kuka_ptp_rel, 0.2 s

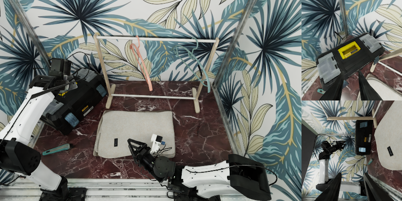R joints 76 62 13 51 30 88, 160 -10 213, 69 73 2, 2 1 -100, 48. L joints -9 92 99 -54 -29 -27, 427 324 304, 66 38 -65, 50 -87 -1, 31. Camera -144 -86 884, 63 -1 -77, 0 -100 1

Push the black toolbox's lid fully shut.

END
